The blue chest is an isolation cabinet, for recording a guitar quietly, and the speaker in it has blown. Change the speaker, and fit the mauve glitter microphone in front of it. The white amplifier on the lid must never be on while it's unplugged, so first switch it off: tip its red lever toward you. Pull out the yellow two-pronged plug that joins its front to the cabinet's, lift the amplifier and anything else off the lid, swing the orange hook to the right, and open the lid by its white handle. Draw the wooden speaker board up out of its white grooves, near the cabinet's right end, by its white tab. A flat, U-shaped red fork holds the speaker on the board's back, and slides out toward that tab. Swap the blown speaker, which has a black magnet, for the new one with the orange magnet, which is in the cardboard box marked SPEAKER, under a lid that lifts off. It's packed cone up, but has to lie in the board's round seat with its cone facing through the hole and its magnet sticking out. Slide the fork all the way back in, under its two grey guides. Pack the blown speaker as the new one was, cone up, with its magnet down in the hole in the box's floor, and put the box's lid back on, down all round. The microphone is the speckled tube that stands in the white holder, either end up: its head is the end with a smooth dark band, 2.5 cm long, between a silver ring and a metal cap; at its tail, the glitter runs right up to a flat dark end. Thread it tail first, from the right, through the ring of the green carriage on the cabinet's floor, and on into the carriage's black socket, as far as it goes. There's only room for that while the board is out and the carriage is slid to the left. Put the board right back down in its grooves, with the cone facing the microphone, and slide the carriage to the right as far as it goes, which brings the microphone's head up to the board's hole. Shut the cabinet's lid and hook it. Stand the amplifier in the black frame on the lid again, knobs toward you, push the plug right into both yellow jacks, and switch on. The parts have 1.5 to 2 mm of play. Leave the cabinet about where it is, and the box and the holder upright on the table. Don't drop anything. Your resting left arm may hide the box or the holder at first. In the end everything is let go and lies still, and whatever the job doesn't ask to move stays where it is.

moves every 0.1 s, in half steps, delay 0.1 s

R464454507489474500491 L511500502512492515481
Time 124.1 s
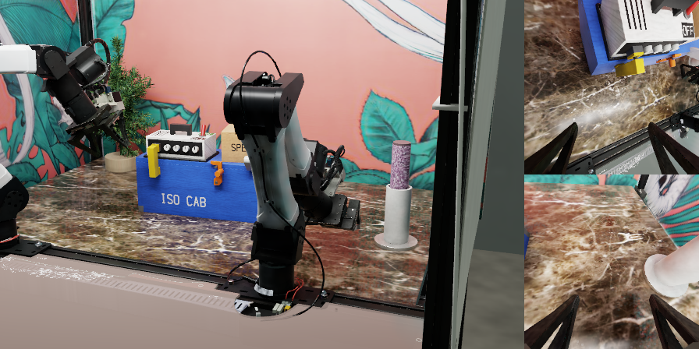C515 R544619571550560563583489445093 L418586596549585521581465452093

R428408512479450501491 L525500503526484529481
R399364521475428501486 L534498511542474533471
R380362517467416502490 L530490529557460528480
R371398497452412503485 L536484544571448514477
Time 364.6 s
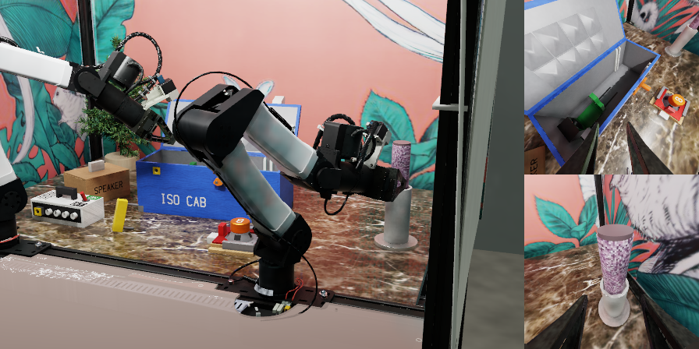C515 R568592560570526566568501427070 L450582607572562532541500409038

R530448527511498485500
R526458524510500488500
R522468524507498491500
R517472517507500491500
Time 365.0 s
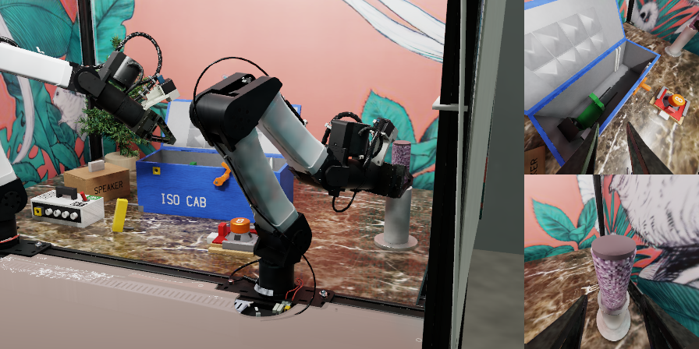C515 R573591563571524566568501427070 L450582607572562532541500409038

R516470515507500491500
R517472517505500492500
R520476520506498493500
R519476521506498493500
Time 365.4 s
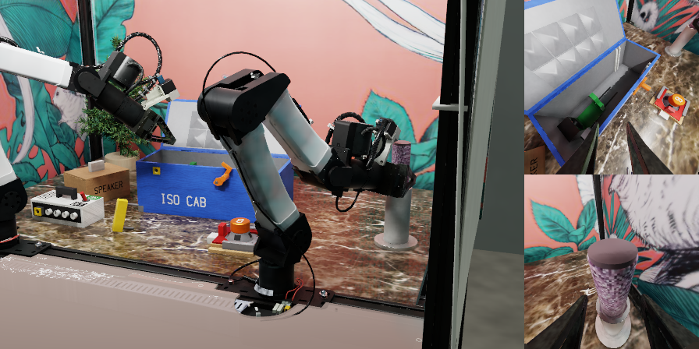C515 R574591565571523567568500427070 L450582607572562531541500409038

R515476516506498493500
R509474512506500493500
R508472510506500493500
R508474510504500494500
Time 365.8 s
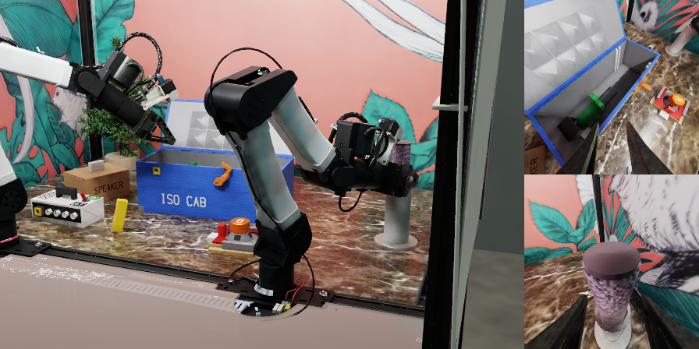C515 R575591565571522567568500427070 L450582607572562531541500409038

R506476511504498494500
R506478511504498494500
R503484507
R502492506
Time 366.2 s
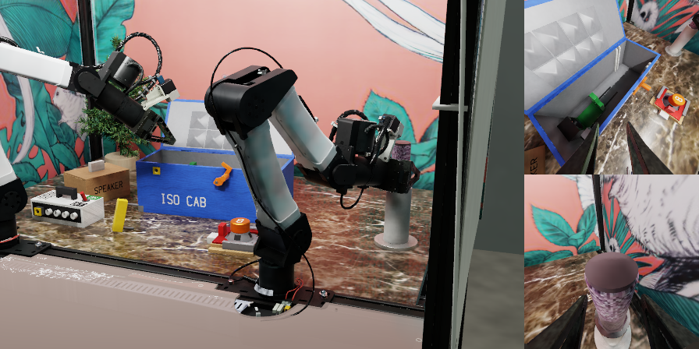C515 R576588566572520567568500427070 L450582607572562531541500409038

R501496504
hold
hold
hold
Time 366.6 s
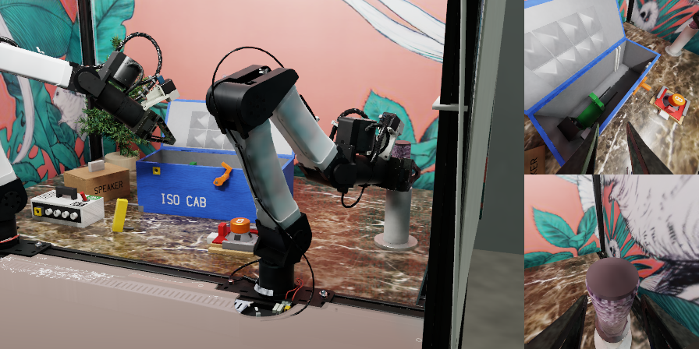C515 R577588567572519567568500427070 L450582607572562531541500409038

hold
R498500501500500500460
R498500501500500500460
R500500500500500500460
R501500497500500500463
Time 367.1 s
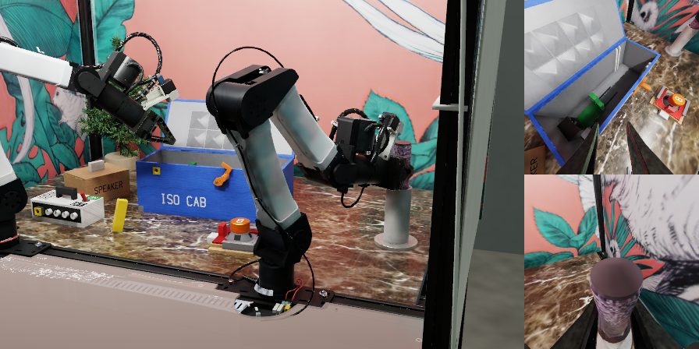C515 R576588567571519567569500427038 L450582607572562531541500409038

R501500497500500500463
R501500497500500500463
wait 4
R498492501
R500486500
R500468500
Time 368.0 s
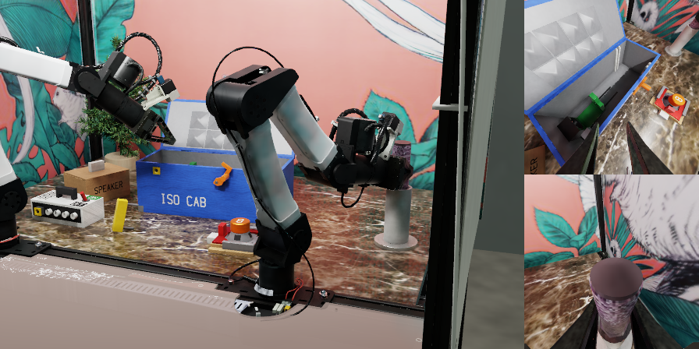C515 R576588567571519568569500428038 L450582607572562531541500409038

R500452500
R500430500
R499424498
R499418498
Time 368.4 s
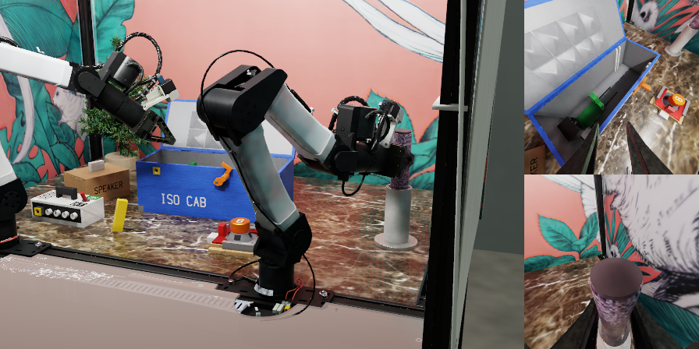C515 R576578567571518568569500428038 L450582607572562531541500409038

R499416496
R499416496
R498416494
R498418494
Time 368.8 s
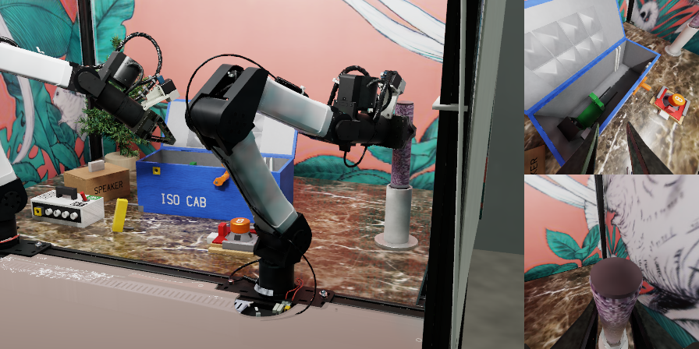C515 R577563568571517568569500428038 L450582607572562531541500409038

R497418493
R497448493
R496482491496502506490
R497510493494502507490
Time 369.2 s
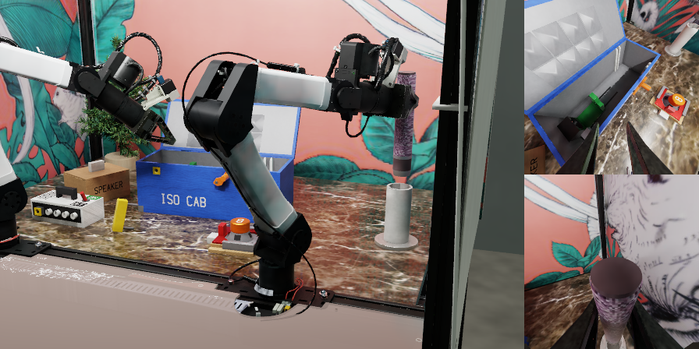C515 R577551568571516569569500428038 L450582607572562531541500409038

R497512493496502506490
R500502494
R500496494
R500494496
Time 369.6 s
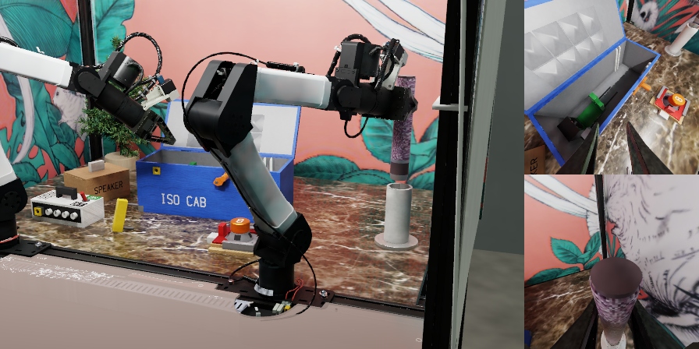C515 R576554568571520568569500428038 L450582607572562531541500409038

R500492496
R500492496
R501492497
R502494499
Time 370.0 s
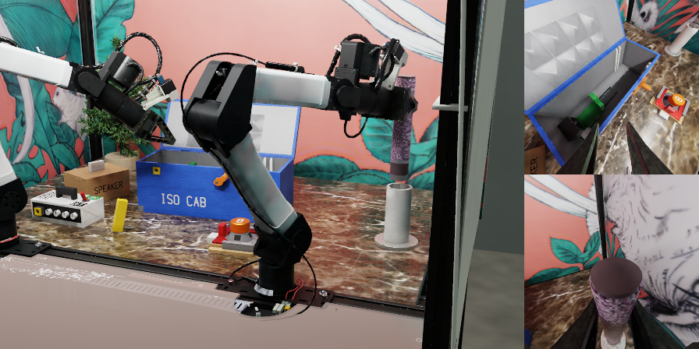C515 R576553567571520568569500428038 L450582607572562531541500409038

R502496499
hold
hold
hold
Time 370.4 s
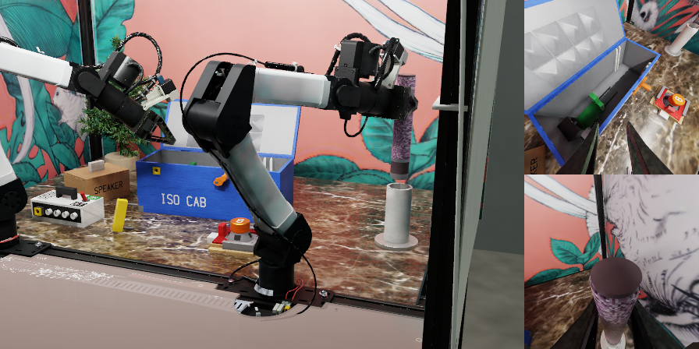C515 R576553567571519568569500428038 L450582607572562531541500409038

hold
R462492512477488517490
R426484524451478534490
R410532527428470546490
R408616522410468555490
R414722505390470565490
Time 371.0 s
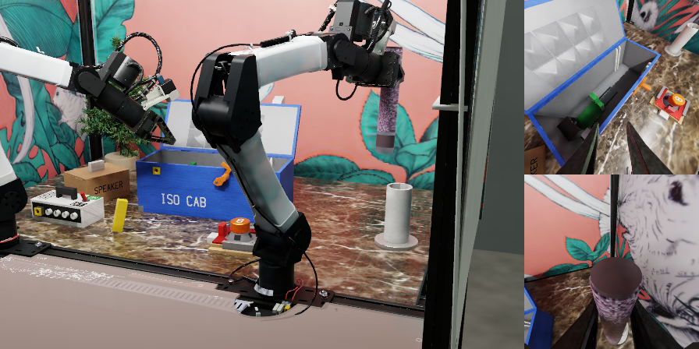C515 R567542573559537571578495438038 L450582607572562531541500409038

R411760495381468564490
R403742487384462556490
R403706485394458546490
R407686486398454541490
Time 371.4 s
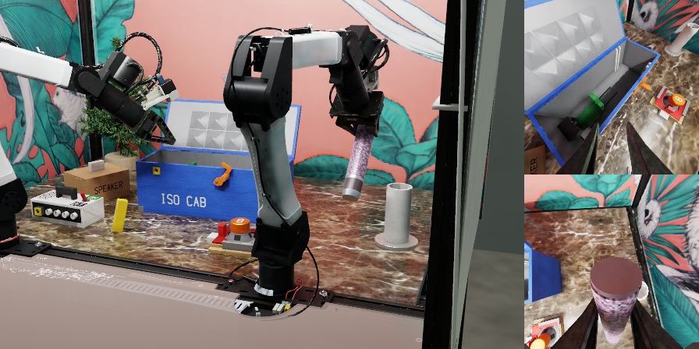C515 R555578577529585544590491457038 L450582607572562531541500409038

R408680483397452539490
R411676478396450537490
R413670473396448537490
R433634465423462527490
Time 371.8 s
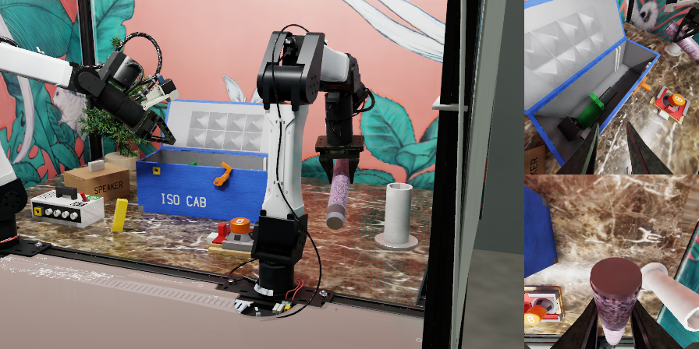C515 R543606582506600503599495485038 L450582607572562531541500409038

R454600457449476517490
R472564453471488509490
R479554455479492506490
R481554456479494506490
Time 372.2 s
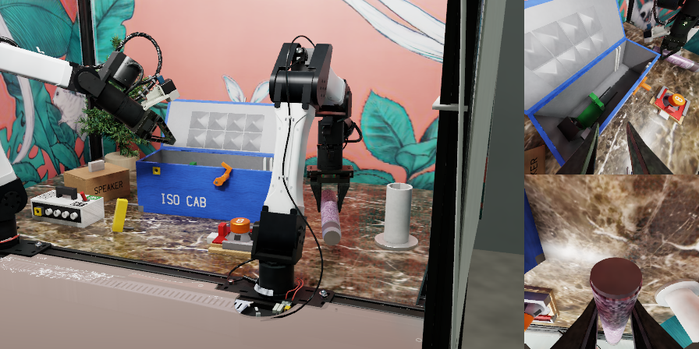C515 R540617582502600491600497494038 L450582607572562531541500409038

R482550458479494508490
R482546458479496508490
R479544456478496508490
R479542455478496508490
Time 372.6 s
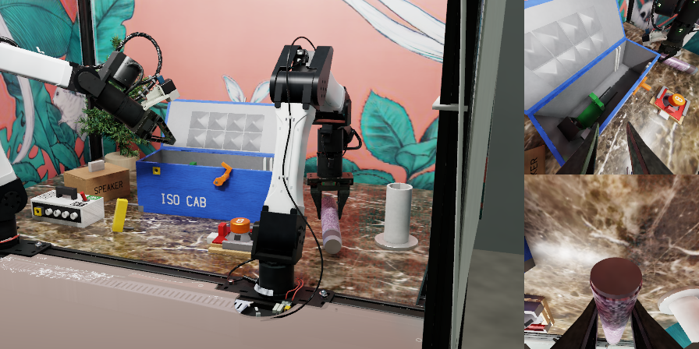C515 R540621582503600492600497494038 L450582607572562531541500409038

R479542455478496508490
R478538453476496509490
R477532451476496509490
R477530451476496509490
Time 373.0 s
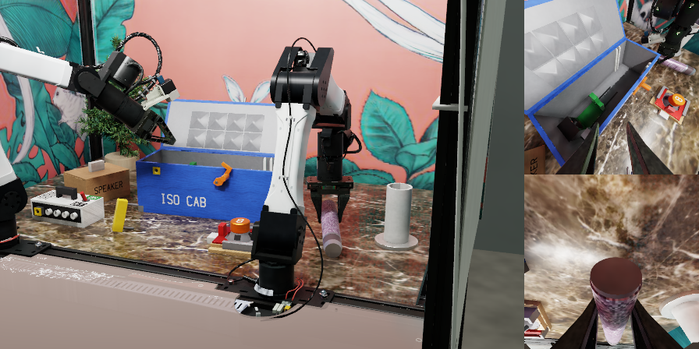C515 R540623583503600492600496494038 L450582607572562531541500409038

R477528451476496509490
R475528452476496509490
R475528452476496509490
R479524456479496508490
R484514468485496506490
